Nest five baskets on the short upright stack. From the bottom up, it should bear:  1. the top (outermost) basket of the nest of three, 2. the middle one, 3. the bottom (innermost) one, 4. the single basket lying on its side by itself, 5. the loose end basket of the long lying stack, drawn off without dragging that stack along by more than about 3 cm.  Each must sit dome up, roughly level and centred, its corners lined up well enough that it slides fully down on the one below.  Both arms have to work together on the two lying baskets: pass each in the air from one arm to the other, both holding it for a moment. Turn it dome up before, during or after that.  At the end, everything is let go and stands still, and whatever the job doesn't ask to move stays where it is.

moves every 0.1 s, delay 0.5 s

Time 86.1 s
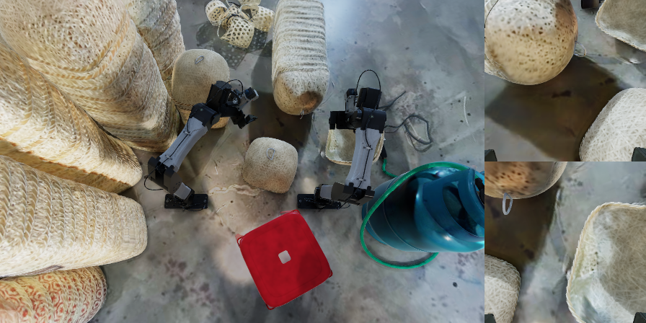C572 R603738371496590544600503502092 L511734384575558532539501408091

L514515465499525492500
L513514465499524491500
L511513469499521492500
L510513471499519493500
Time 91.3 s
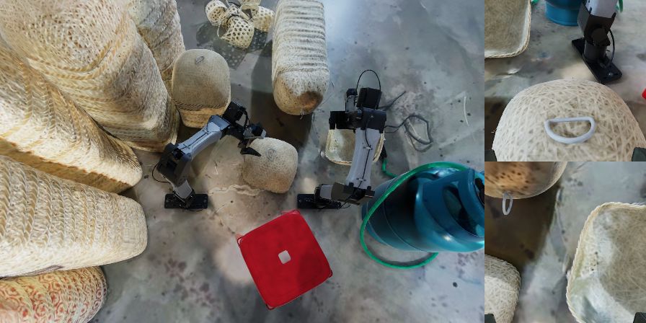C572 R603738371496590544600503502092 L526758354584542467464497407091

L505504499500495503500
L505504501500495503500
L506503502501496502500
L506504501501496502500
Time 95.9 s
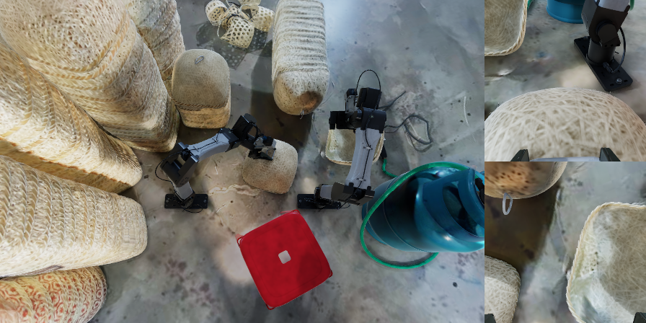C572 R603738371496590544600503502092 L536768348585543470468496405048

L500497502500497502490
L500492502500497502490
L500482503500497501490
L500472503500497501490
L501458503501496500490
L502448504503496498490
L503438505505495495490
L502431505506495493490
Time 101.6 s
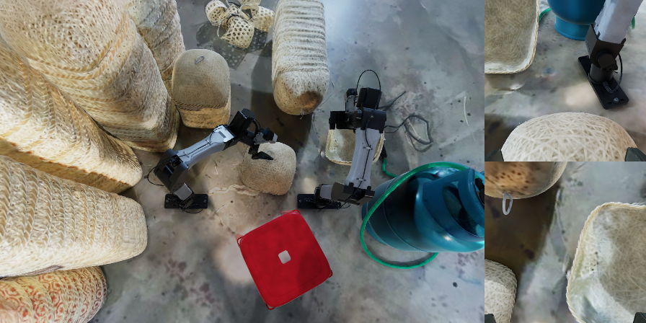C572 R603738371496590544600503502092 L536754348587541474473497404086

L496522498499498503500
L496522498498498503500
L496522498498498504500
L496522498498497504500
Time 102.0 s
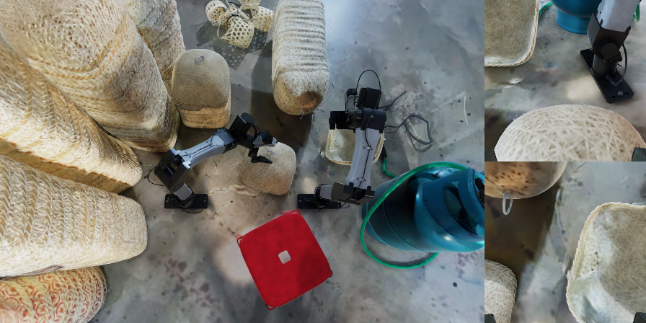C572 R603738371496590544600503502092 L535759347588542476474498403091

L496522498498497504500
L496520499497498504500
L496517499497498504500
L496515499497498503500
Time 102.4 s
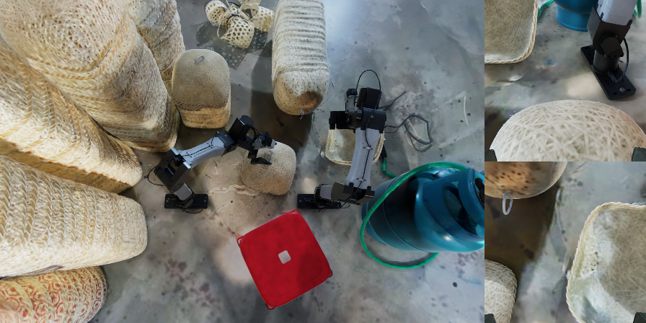C572 R603738371496590544600503502092 L535762347588541476474499403091

L496514499498498503500
L496514499497498504500
L496513499497498504500
L496513499497498503500
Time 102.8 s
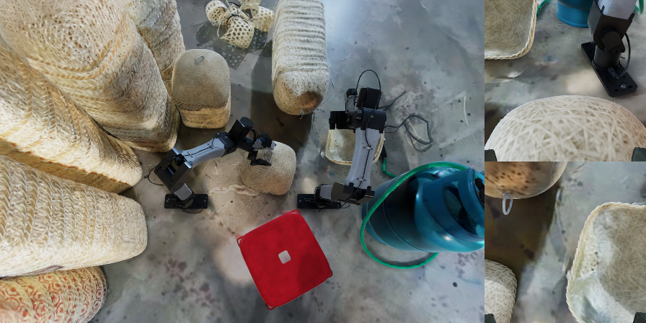C572 R603738371496590544600503502092 L535764347588542477475499403091

L496513499498498503500
L496513499497498504500
L496513499497498504500
L496512499498498503500
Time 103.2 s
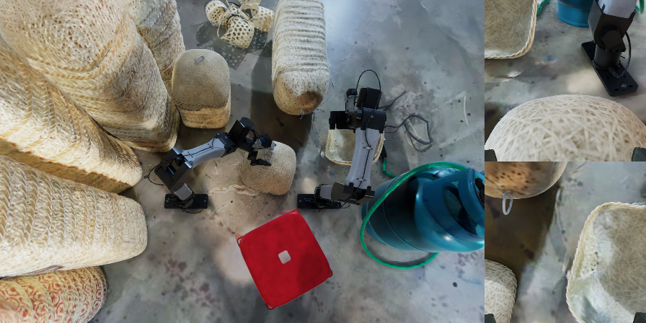C572 R603738371496590544600503502092 L535765347588542477475499403091

L496512499497498503500
L496513499497498503500
L496513499497498503500
L496513499498498504500
L496513499497498504500
L496512499498498504500
L496512499498498503500
L496512499498499503500
L496512499498499503500
L496512499498499503500
L496512499498499503500
L496512499497499503500
L496512499497499503500
L496511499498499503500
L496510499498499503500
L496510499498499503500
L496510499498499503500
L497509499498499502500
L497509499498499502500
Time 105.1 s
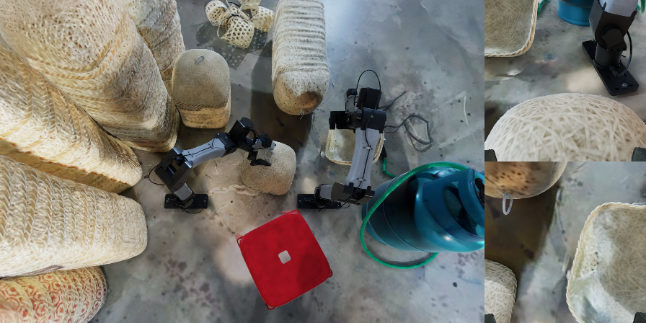C572 R603738371496590544600503502092 L535766347588542477475499403091

L497513499498499502478
L497516499498499502478
L497517499498499502488
L497514499498499503500
L497511499498499502500
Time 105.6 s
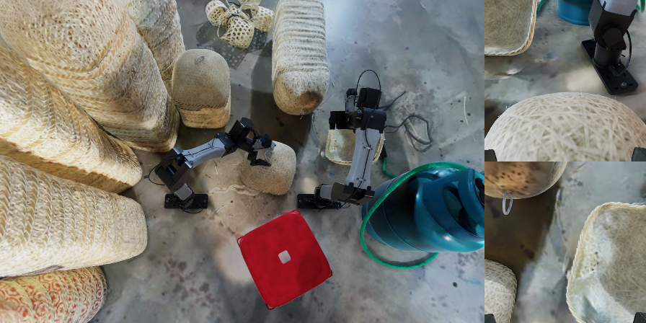C572 R603738371496590544600503502092 L535766347588543477475498403091

L497507499
L497505499
L497505499498499502460
L497505499499499502460
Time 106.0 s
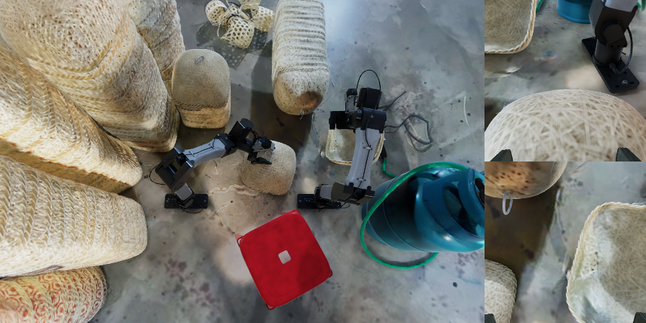C572 R603738371496590544600503502092 L535768347588543477475498403070

L497505500499499502460
L497505500499498502460
L497504500499498502460
L497504500499498502460
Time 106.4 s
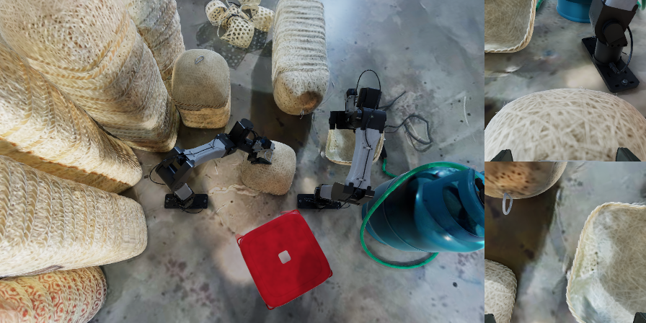C572 R603738371496590544600503502092 L535768347587543477475498403060

L497503500
L497501500
L497501500
L497500500
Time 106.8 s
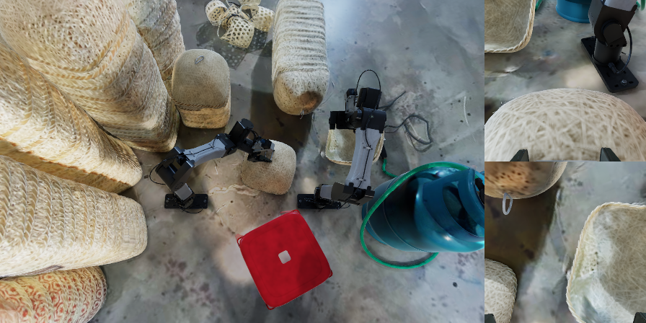C572 R603738371496590544600503502092 L535768346587543477475498403049

L497500500
L497500500
L497500500
L497500500
L498500500
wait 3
L499495501
L499489501
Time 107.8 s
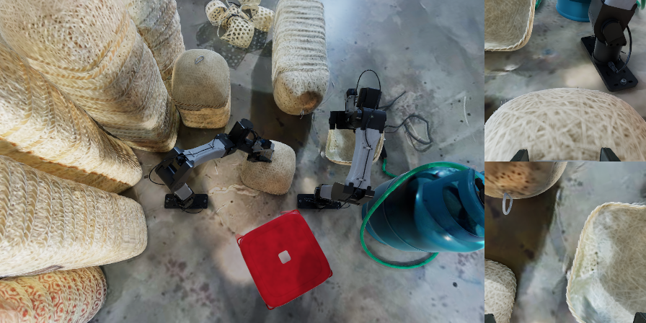C572 R603738371496590544600503502092 L534768346587543477476498403049

L500479501
L502470502
L503457503501499496490
L505446503503499494490
L504437503504499492490
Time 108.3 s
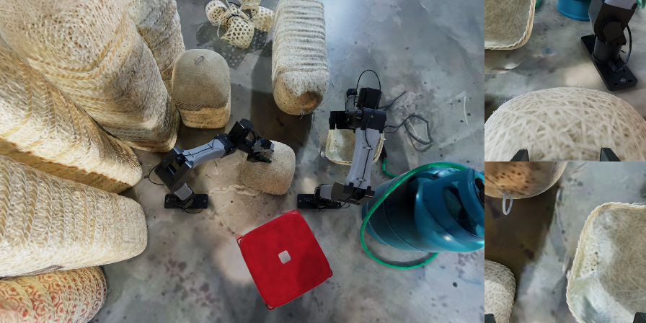C572 R603738371496590544600503502092 L534768346587544477476497403049

L503435503505499491490
L502443502504499492490
L500445503504497492490
L498445505504496492490
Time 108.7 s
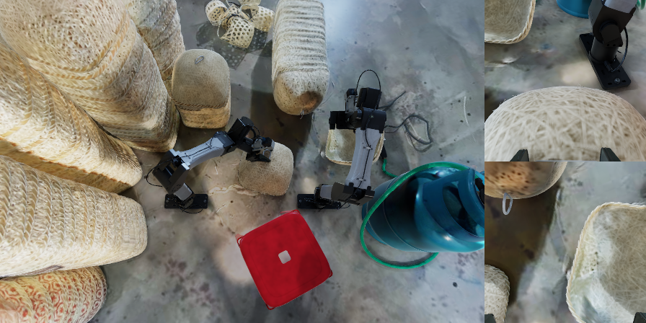C572 R603738371496590544600503502092 L533763346585548478479492403049

L496441506504495492490
L497451505504497493490
L495452506505495492490
L493451510505493493490
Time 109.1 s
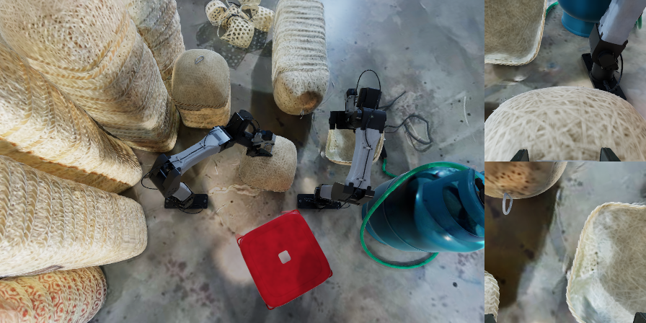C572 R603738371496590544600503502092 L533748346587545481481494402049

L490445513505490492490
L491450513505492492490
L489451514505490492490
L487452516504489493490
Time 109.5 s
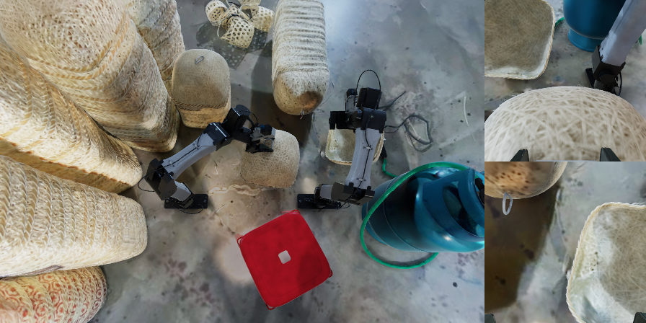C572 R603738371496590544600503502092 L532735347589542485485495401049

L485448519505487493490
L487454515505489493490
L485453515506488492490
L483454517505487493490
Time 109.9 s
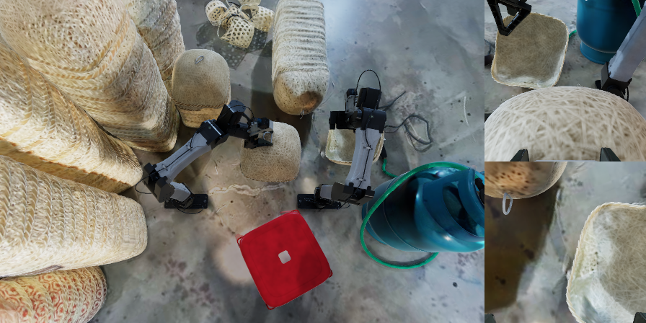C572 R603738371496590544600503502092 L529724349592539493493498400049

L480449521505485493490
L483456516505488493490
L482456516506487492490
L480457518505486493490
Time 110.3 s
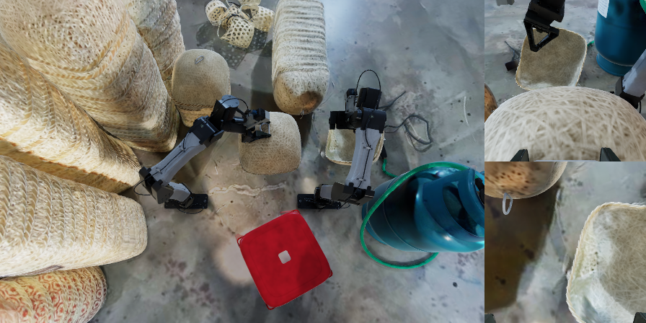C572 R603738371496590544600503502092 L526713353593536504505500400049

L477451521506483492490
L482459516506487493490
L481462516505487493490
L478461518504485493490
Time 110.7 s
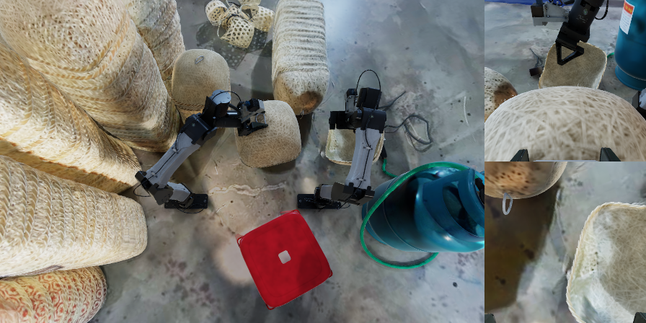C572 R603738371496590544600503502092 L521703357593532516517502401049

L475455520505483492490
L473453522506482492490
L473457524505481492490
L475462526504481493490
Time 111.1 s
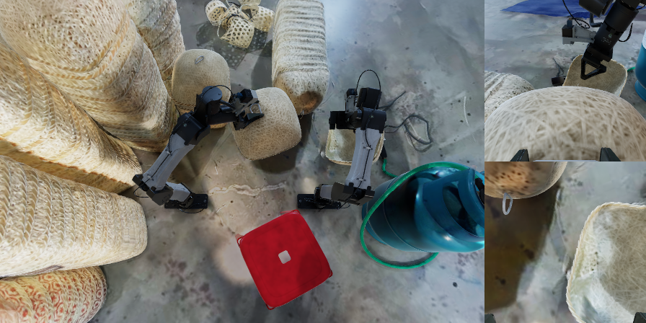C572 R603738371496590544600503502092 L516692361591527531531503405049

L475465526504481493490
L472465527504480492490
L473467525504481493490
L471467525504481492490
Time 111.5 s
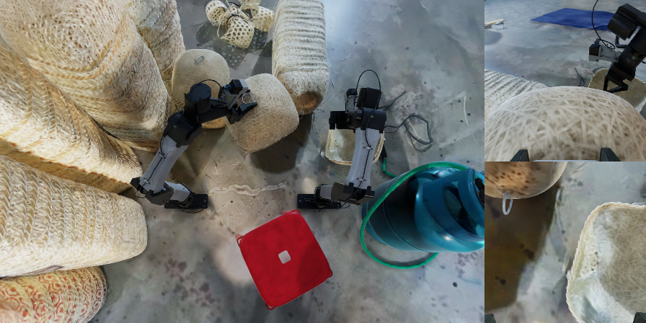C572 R603738371496590544600503502092 L508680365587519546546504411049

L469468526504480492490
L471472525503482493490
R504500499499501498472 L469474526503481493490
R508501499498503496472 L466474528504480493490
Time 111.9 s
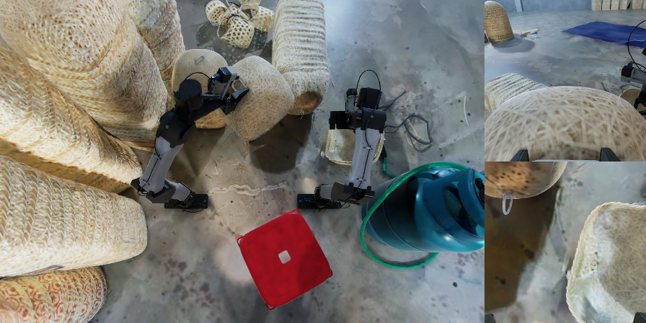C572 R603738371496590544600503502092 L500670371578512561561503421049

R509501499498503495487 L469478525503481494490
R514502498497505493500 L467482528503481495490
R518502497495506491500 L465486531502480496490
R519502497495506491500 L466489531502481497490
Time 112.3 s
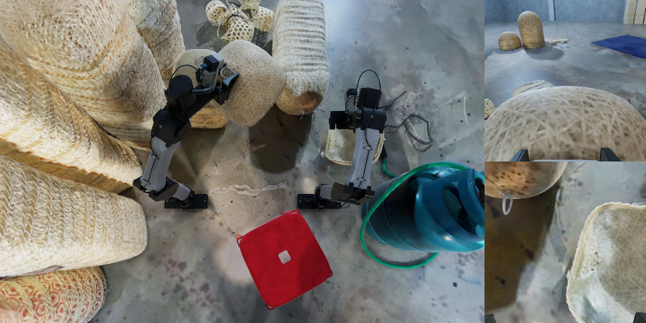C572 R603738371496590544600503502092 L493662375568506573573501432049

R522501498495508489500 L468495533500482498490
R524498497496508488500 L468501535499483499490
R526498496495510487500 L467504538499483500490
R521497497496508489500 L475503528500487500490
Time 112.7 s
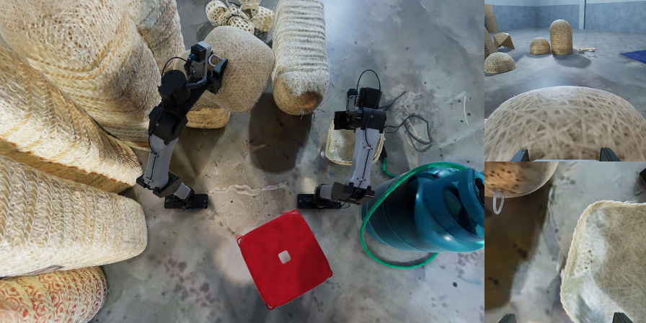C572 R605738371501591542600499500065 L482655383551501586586497449049

R523497497496509489500 L478507528499490501490
R525497496496509488500 L478511529497491502490
R527497495495510486500 L477517536496490503490
R523497496496509488500 L484515532497493503490
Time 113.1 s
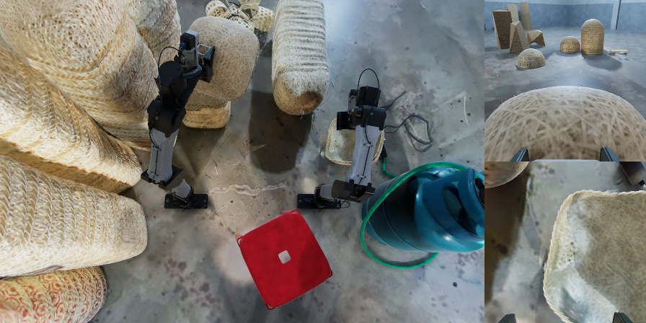C572 R611739370511592537599490495065 L472655392534502594594495466049

R525496495495509488500 L486518530496494503490
R527495495495510487500 L485521530495494503490
R529495495495511486500 L485527534494494504490
R532496494494512485500 L487535537492495504490
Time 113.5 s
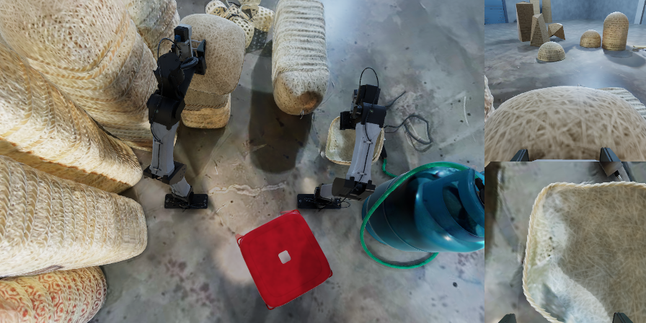C572 R616739369523592531597479490065 L465659400523507597597495477049

R533497494494512484500 L489539537491497504490
R531496494494511486500 L491534533492498504490
R532499494494511486500 L493534531492499503490
R534502494493511486500 L495537529492500503490
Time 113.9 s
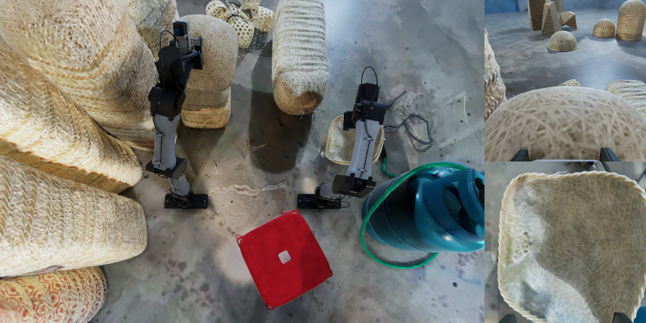C572 R622740368535591524594468485065 L461665408517513598599496483049

R528502495494510488500 L496531524494500503490
R528510495493509489500 L497532523494501502490
R529517494493510490500 L497532522494501502490
R530522493493508492500 L497536521493501502490
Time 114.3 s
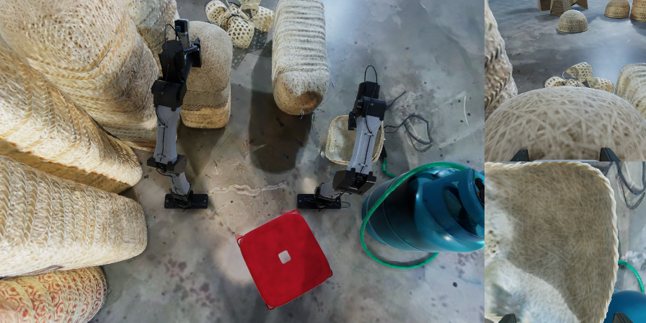C572 R630740366547587514587456480065 L457676417512523597599497489049

R527522493495505495500 L498533519494501502490
R519515493496502496500 L498523515497502502490
R515512493496500497500 L498519513498502501490
R513509494497500497500 L498516511498502501490
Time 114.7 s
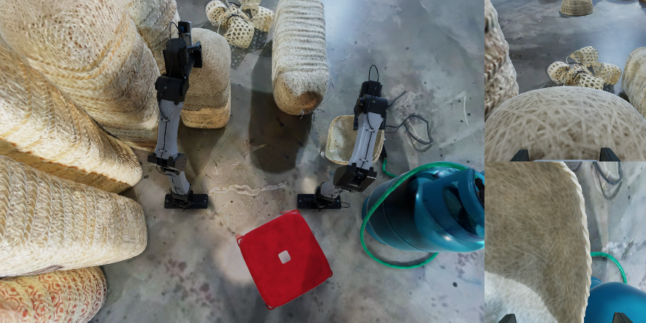C572 R637741366557582506581446476065 L456686422509532594600498491049

R513508492497500498500 L498515509
R509504493498500498500 L498508507
R508503493 L497507505500502501490
R507503494 L497502503501501501490
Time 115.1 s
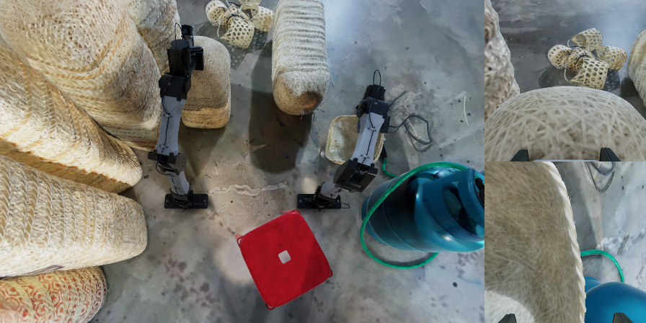C572 R644747365560580501577443472065 L456696426509539592600499491049

R508504493 L497502504
R506503494 L497503504501501501490
R506503495 L497502503
R506504495 L497502502501502501490
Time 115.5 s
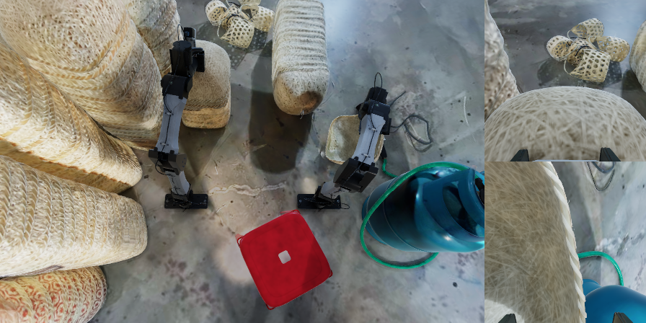C572 R647751364560580499577442473065 L456702428508543590600499491049

R505503495 L497501502
R503501495 L497497501
R502499496 L497496501
R501498496 L497496501
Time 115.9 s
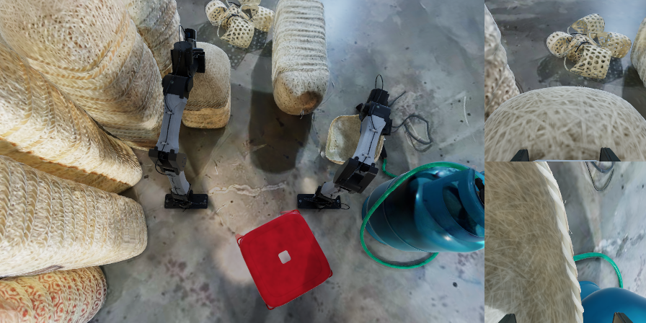C572 R649753364561580499577441473065 L456705429508544589600499491049

R501499496 L497496501
R501499496 L497496501
R501499496 L497496500
R501499496 L497496501
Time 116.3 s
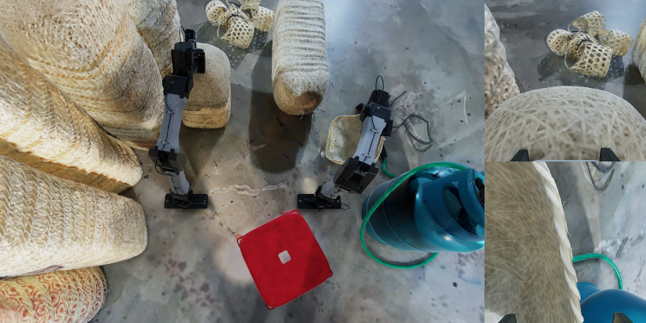C572 R650754364561579499576441474065 L456706429508545589600500491049

R501499496 L498496501
R501498497 L497496501
R501499498 L497496501
L498496501
L497496501
L497496500
L498496500
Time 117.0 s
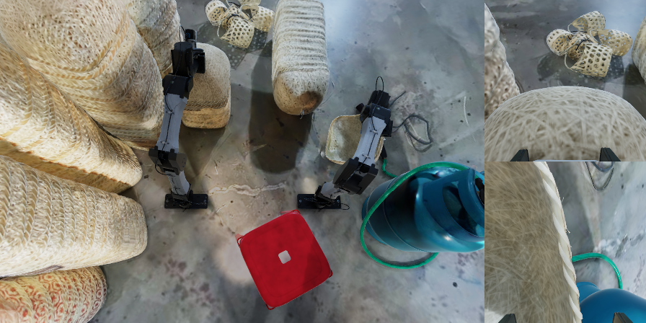C572 R650754363561579499576441474065 L456706429508545589600500491049

L498496501
L497496501
L497496501
L497496501
L498496501
L497496501
L497496501
L497496501
L497496501
L497496501
L497496501
R501500500499500500460 L498496501502501501526
R501500500499500500460 L498496500502501501526
R501500500500500500460 L498497500502501501522
R500499500500500500474 L498497500
R500499501500500500489 L499496499
R499502501 L499496499
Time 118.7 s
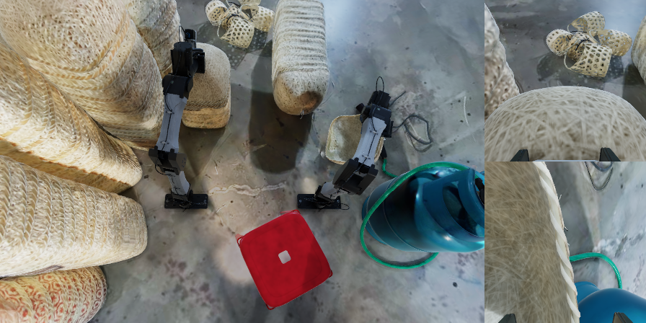C572 R650754363561579499576441474055 L456706429509545589600499491050

R499502501 L499496499
R499502501 L499496499
R499496501500499500499 L499496499
R499490502502497500498 L499495499
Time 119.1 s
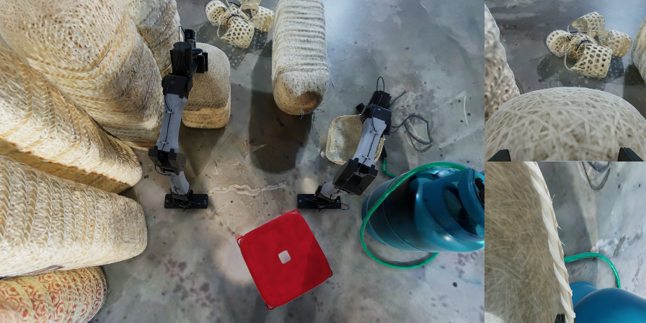C572 R651753362562579499576440473002 L455706430509545589600500490073

R499480502504495498498 L499495499
R499470502506493497499 L499495499
R498459504510491496499 L499495499
R498451507512490495499 L499495499
R494448510513487495499 L499496499
R491448512514485495499 L500497499
R492462511510488496499
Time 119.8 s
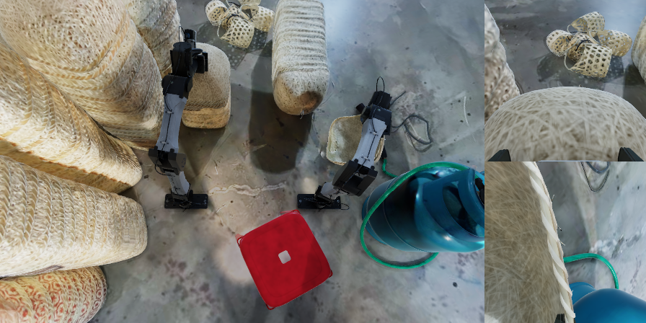C572 R651751362562578501576440475002 L455706430509545589600500490073

R487463513511486496499
R482462517511483496499 L500502501
R483465516511485496499 L500502501
R477462519512483496499
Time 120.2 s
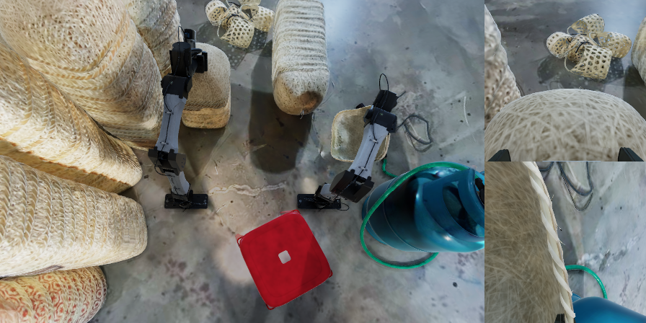C572 R650739363566574515575438476002 L455705429509544590599500490073

R473463521513481495499
R476469519511483496499
R473468518511482496499
R470468520511481496499
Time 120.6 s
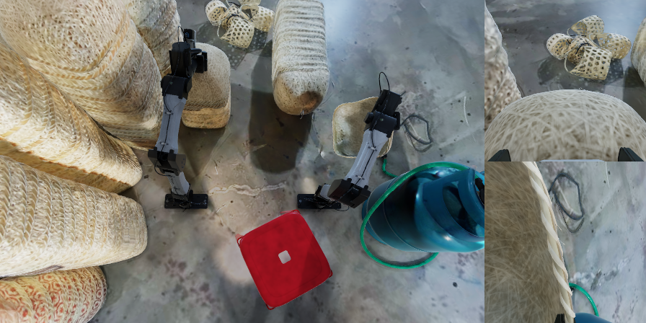C572 R648730364567569527575437478002 L455705429509543590599500490073

R474473519510483497499
R471472519510482497499
R466470520512480496499
R470474518510483497499
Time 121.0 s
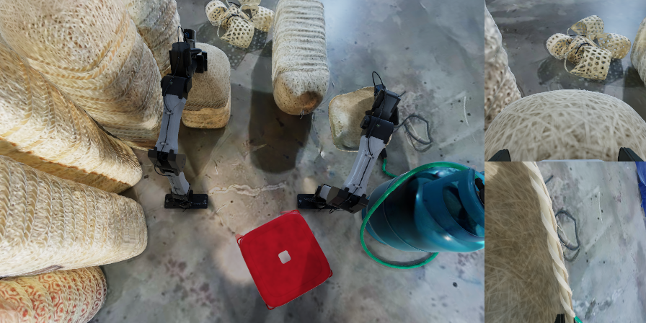C572 R642720369565560547574434483002 L455705429509543590599500490073

R468476516510482497499
R465477518509480496499
R470483516507483497499
R467485515507481497499
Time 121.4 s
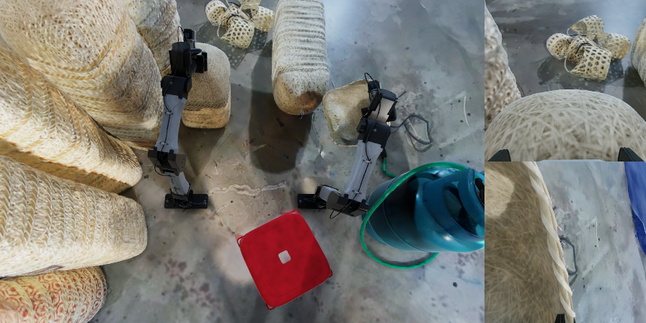C572 R635713375559552562572432488002 L455705429509543590599500490073

R463484518508480496499
R468488516506482497499
R465487514507481497499
R461485515509479496499
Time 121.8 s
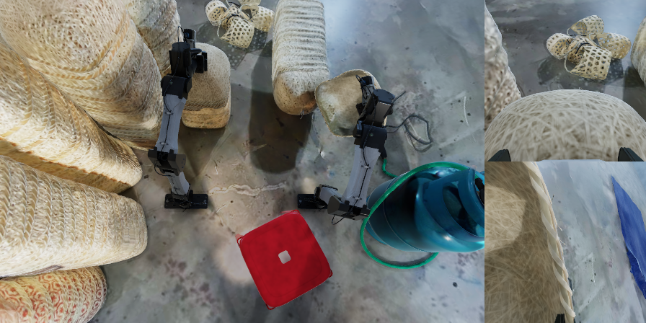C572 R626704380550541576570429491002 L455705429509543590599500490073

R466488512507482497499
R464489510507481496499
R460486512509480495499
R453484512511476494499
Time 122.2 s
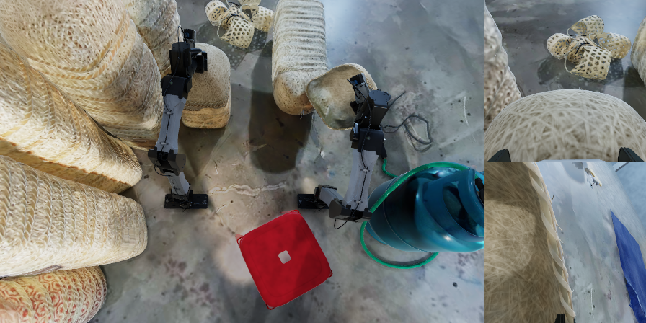C572 R618698384539531587568427496002 L455705429509543590599500490073

R451485510511475493499
R451487507511475492499 L500494494499500500519
R450488506512475492499 L499488487499500500519
R450490504512475492499 L498475478501500499509
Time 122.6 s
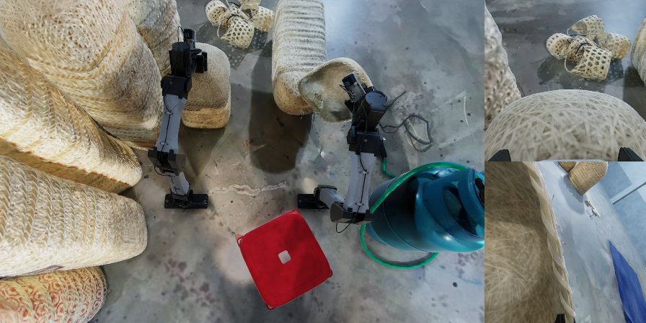C572 R610694387526520594564423498002 L455705429509543590599500490073

R451492502511475492499 L498460472504500498500
R462496501507481493499 L498461475505500498500
R463496499507482494499 L502456470507501492500
R463494498509482494499 L506458464507502486500
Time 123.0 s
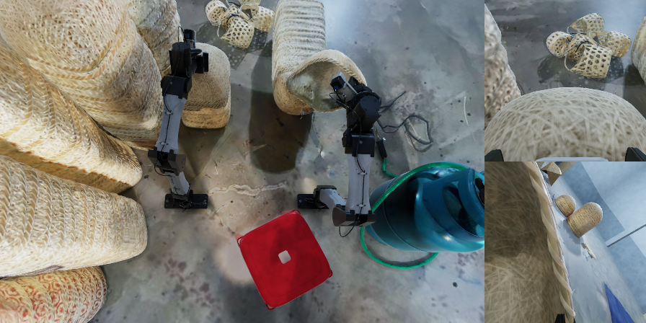C572 R597687391506504600558419499002 L455706428509545589599501490087

R465495497508482494499 L508461464506502484500
R461496495509481493499 L515465463504504480500
R456496494511479492499 L523474464501505476500
R452498493513477491499 L530482470498507473500
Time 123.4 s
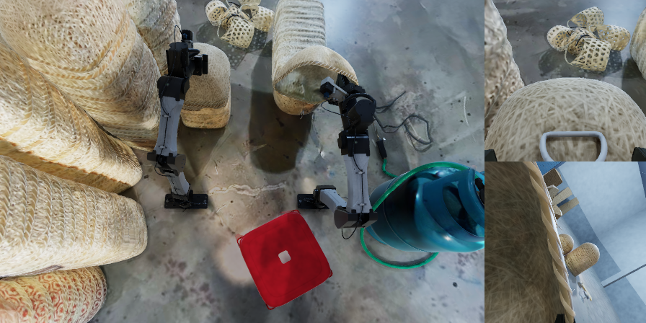C572 R586684392487491599552415500002 L454701423509547588599500490091

R451501493513476491499 L533488473495508471500
R451505493512476490499 L536492477494509471500
R451509492512476490499 L536493479493509471500
R452510490512477489499 L536491478493509471464
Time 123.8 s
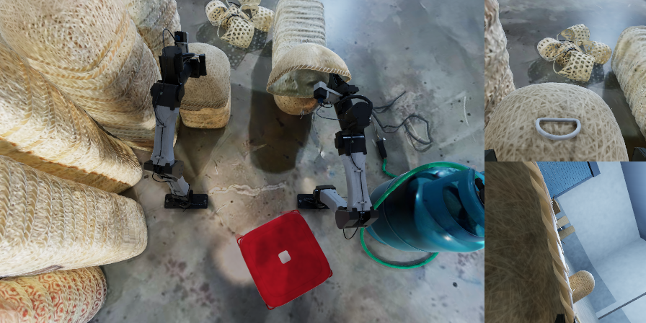C572 R577681391472481594547412496002 L455691413517541590598487487091

R453511488512477489499 L535489477492509471464
R454513487513478489499 L533488476492509472482
R457514486512479490499 L529489478492508475500
R467514491507484492499 L522492482493506481500
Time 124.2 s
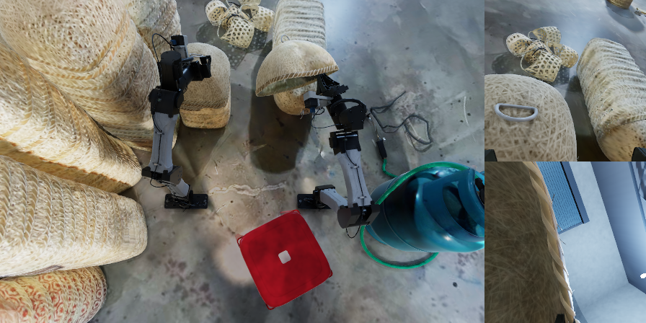C572 R564679388451467581542410488002 L463689407532537587591463482091

R472513492506486493499 L519492484494505484500
R475510491507487494499 L517492486495505486500
R476510492506488494499 L516492486496505487500
R478512493504489495499 L514492486496505489500
